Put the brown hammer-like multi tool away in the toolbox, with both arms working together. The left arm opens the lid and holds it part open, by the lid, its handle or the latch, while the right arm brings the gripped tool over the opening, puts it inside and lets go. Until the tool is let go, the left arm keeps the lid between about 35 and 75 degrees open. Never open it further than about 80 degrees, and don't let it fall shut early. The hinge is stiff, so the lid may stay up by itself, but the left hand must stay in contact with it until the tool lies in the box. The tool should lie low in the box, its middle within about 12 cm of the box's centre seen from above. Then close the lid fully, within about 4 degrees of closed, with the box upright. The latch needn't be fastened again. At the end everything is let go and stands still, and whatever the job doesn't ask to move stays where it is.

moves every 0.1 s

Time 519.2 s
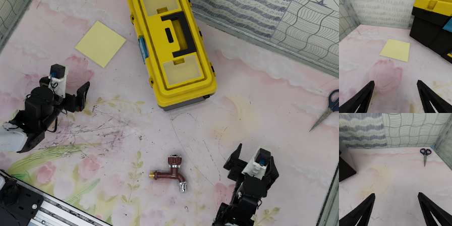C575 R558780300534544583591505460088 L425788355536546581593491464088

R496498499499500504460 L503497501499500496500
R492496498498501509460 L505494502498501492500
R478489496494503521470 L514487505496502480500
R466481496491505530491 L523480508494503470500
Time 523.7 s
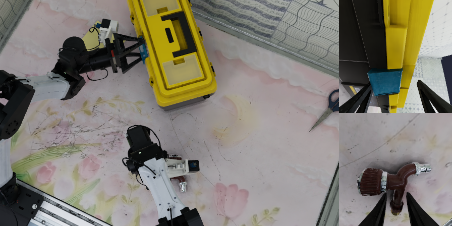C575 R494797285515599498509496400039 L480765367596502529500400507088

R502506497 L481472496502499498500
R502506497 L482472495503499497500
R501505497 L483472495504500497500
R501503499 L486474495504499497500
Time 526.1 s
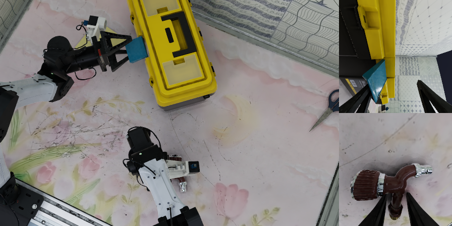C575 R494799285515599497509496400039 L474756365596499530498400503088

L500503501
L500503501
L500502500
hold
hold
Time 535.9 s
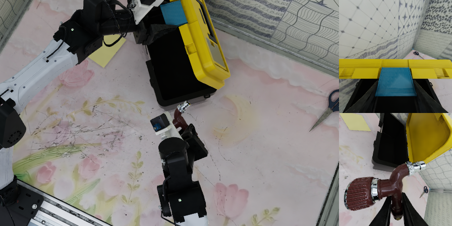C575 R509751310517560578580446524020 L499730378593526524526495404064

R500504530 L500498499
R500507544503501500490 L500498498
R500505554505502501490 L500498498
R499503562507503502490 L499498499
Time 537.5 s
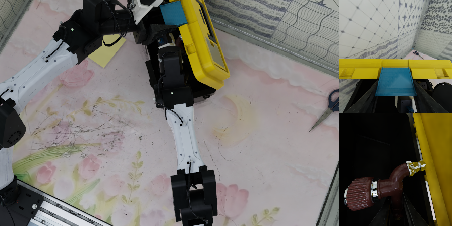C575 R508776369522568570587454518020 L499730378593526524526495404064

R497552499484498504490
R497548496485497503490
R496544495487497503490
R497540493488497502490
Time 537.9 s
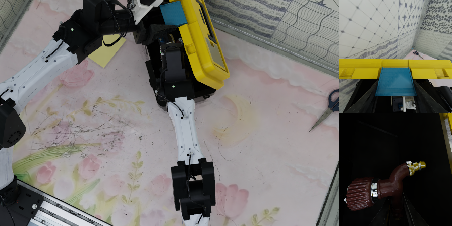C575 R508785370518575563588459524020 L499730378593526524526495404064

R497537493489497501490
R498531494491498501490
R498527494492498500490
R499523493493499500490
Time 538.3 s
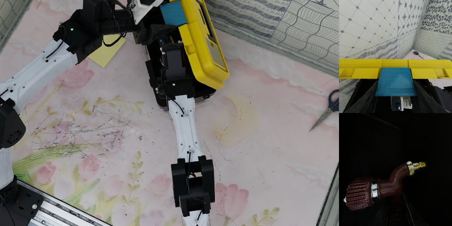C575 R508789370516578560588461527020 L499730378593526524526495404064

R499521494494499500490
R500520494495499500490
R500520494495499499490
R500520494495499499490
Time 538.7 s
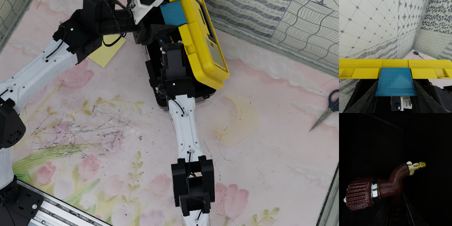C575 R507789370516579560588461528020 L499730378593526524526495404064

R500520494495499499490
R500519495495500499490
R500516495496500500490
R500509497
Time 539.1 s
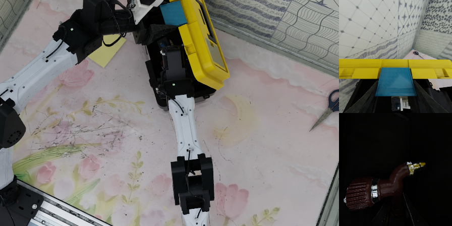C575 R508795368516581556587462530020 L499730378593526524526495404064

hold
R499496500
R500497500
R500497500
R500497500
R500497500
R499497500
R500497500
R499497500
R500497500
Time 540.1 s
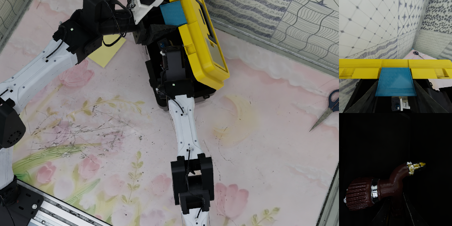C575 R508795368516581556587462530020 L499730378593526524526495404064

R500497500500500500521
R500497500500500500521
R500497500500500500518
R500497500
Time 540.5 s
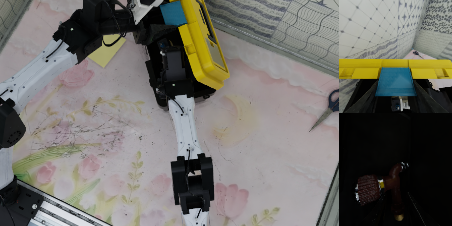C575 R507795368516581556587462530040 L499730378593526524526495404064

R500497500
R500497500
R500497500
R500497500
R500497500
R500497500
R500498500
R500498500
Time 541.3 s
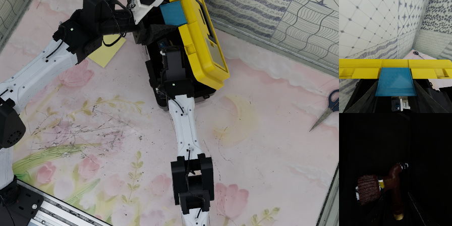C575 R507795368516581556587462530040 L499730378593526524526495404064

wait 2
R500496501501499499500
R501493502502499499500
R501487504504498497500
R502481505506497495500
R504475505508495491500
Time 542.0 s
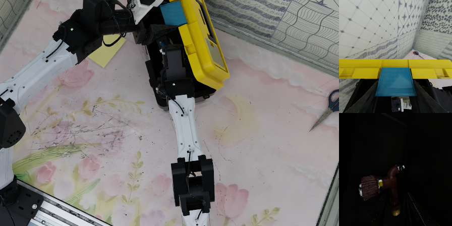C575 R507790369516579559587460531040 L499730378593526524526495404064

R505472505509494489500
R505468504509493485500
R504466504508492483500
R502465498505490481500
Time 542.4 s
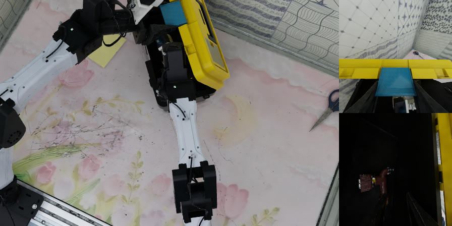C575 R510779369520573566579448533040 L499730378593526524526495404064

R497465492502488479500
R493468484497486477500
R490470477493485476500
R489480467487484476500
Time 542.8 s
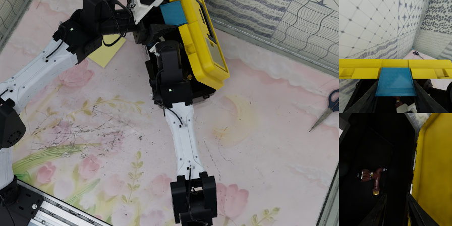C575 R507764366524567570563435542040 L499730378593526524526495404064

R489490459481484475500
R490498450476484475500
R491502444472484475500
R493501436469483475500
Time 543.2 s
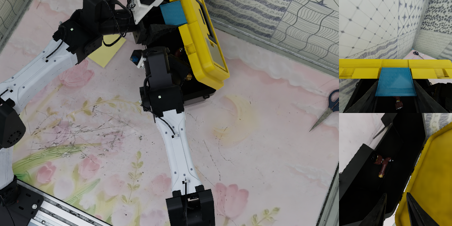C575 R503759352528574561541434563040 L499730378593526524526495404064

R496497431468483476500
R500493424467483476500
R504491420467483477500
R507493425469485479500 L497501499
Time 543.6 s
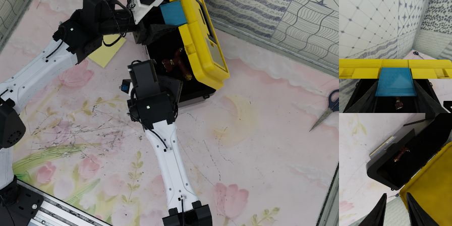C575 R501753332533583545518448583040 L499730378593526524526495404064

R510496431470487480500 L494502499
R511503446475491483500 L487507496501500498490
R510507459479493486500 L480511492501500497490
R508508474486495490500 L471519490501501495490
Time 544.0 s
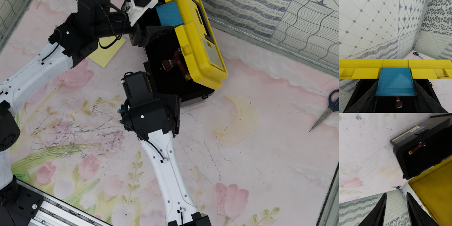C575 R503750318540586532506463593040 L495730376594523526527495404064

R506507483490497493500 L468528489502502495490
R504506489493497494500 L468539490502502495490
R503508491494498495500 L469550490501502496490
R503508493494498495500 L473562492501502498490
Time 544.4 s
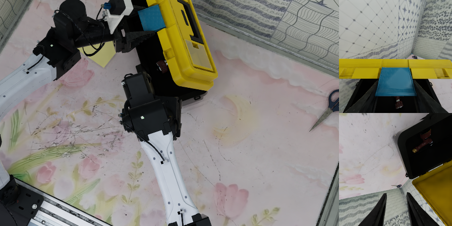C575 R504750316541586530504465594040 L485729373596510527527496404064

R502509493495498495500 L475573492500502500490
R502508494495498496500 L478584493499502502490
R501508496496499497500 L480592494499502504490
R501504499 L483594495498501505490
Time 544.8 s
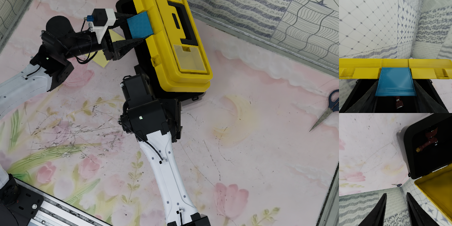C575 R504751314543586528502469595040 L478734371597498526526496404064

R501503500 L487595497498501506490
R500503501 L491599498497501508490
R500503501 L493601498497501509490
R499503501 L493598498496500510490
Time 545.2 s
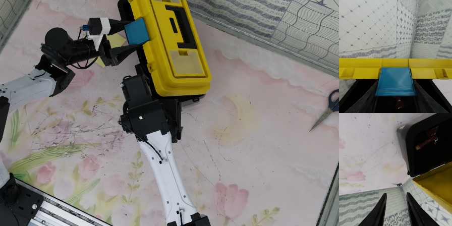C575 R504751314544586527501469595040 L476742371597491524524496403064

R499503501 L493594498496499510490
R499503501 L493588498496499511490
R499503501 L493586498496499512490
R499503501 L494586498495498513490
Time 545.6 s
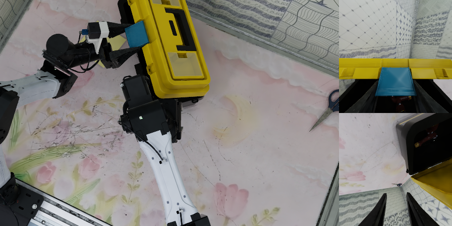C575 R504751314544586527501469595040 L476745371596486523523497403064

R499503501 L494586498495498514490
R499503501 L494586498495498515490
L495585498494498516490
L495585498494498517490
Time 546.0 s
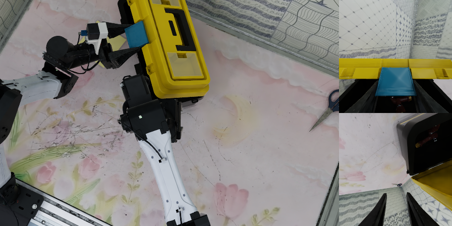C575 R504752314544586527501470595040 L476746371596484523523497403064

L495585498494498517490
L495585498494498517490
L496582498494498517490
L499577498494498517490
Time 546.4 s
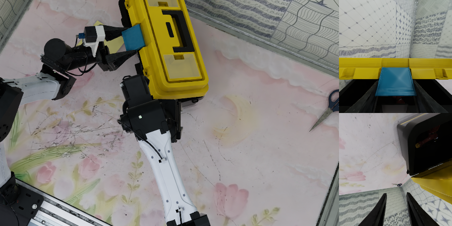C575 R504752314544586527501470595040 L473750371596485523522497403064

L502568500495498516490
L504560501495497515490
L505553500495497513490
L504539499496498511490
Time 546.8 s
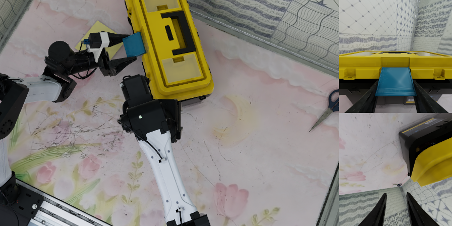C575 R504752314544586527501470595040 L473762371597494524524497403064

L504524500497498507490
L504515500498499505490
L503509500498499503490
L501504500
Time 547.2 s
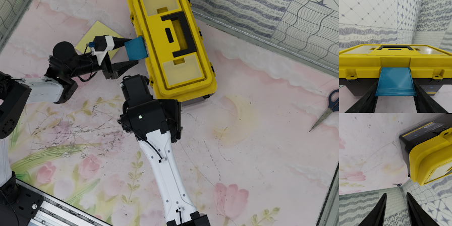C575 R504752314544586527501470595040 L473767370597500525525496403064

hold
L500498500
L500498500
L500498500
L500498500
L500498500
L500498500
L500498500
L500498500
L500498500
L500498500499500499524
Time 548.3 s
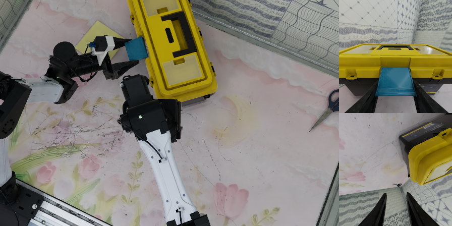C575 R504752314544586527501470595040 L473767370597500526526496403065

L500498500499500499524
L500498500499500499521
L498498500
L497498501
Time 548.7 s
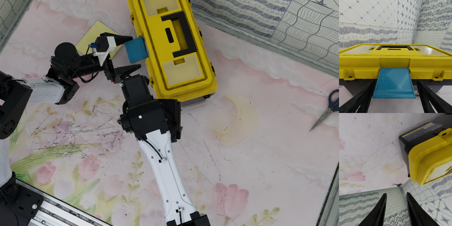C575 R504752314544586527501470595040 L474767370597500526526496403086

L497498501
L496498500
L495498499
L486497496
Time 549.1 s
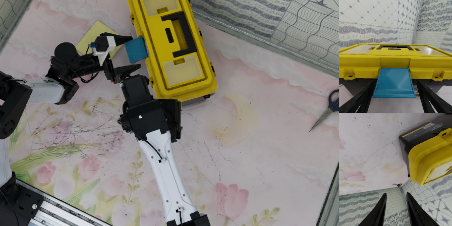C575 R504752314544586527501470595040 L474768370597500526526495404086

L478496493
L471491490
L470482489504502498500
L478478490506503497500
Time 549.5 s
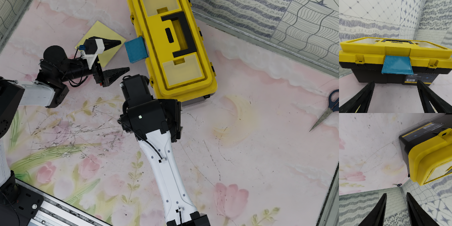C575 R504752314544586527501470595040 L464770369596503528528492404086

L485480491506504497500
L494485492505504498500
L497488493504503499500
L499488494504503499500
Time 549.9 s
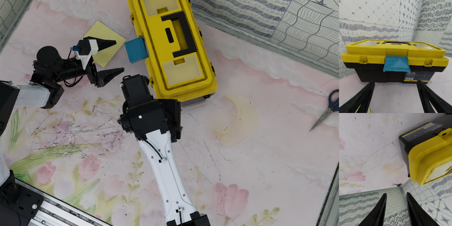C575 R504752314544586527501470595040 L462769368596502527527493404086

L499488496504502498500
L499489496504502499500
L499489496504502499500
L499490497503502499500
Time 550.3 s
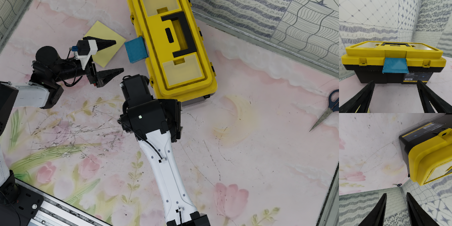C575 R504752314544586527501470595040 L462767367597500526526494404086

L499493498
L499498499
hold
hold
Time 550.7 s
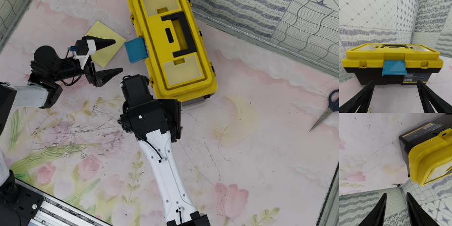C575 R504752314544586527501470595040 L462765366597499525524495403086

hold
hold
hold
hold
